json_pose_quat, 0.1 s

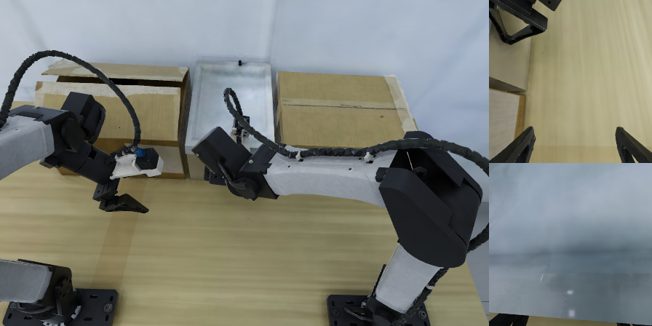R 298 -3 93, 65 12 -75, 0 -99 -15, 79. L 209 168 121, -2 -65 -76, -100 3 0, 81. Camera -116 -4 720, 56 -4 -83, 1 -100 6
{"right": {"position": [0.298, -0.003, 0.093], "rotation": [0.072, -0.934, 0.027, -0.348], "gripper": 0.079}, "left": {"position": [0.209, 0.168, 0.121], "rotation": [0.251, 0.651, -0.674, 0.243], "gripper": 0.081}}

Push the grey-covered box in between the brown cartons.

{"right": {"position": [0.294, -0.004, 0.094], "rotation": [0.072, -0.935, 0.029, -0.346], "gripper": 0.080}, "left": {"gripper": 0.080}}
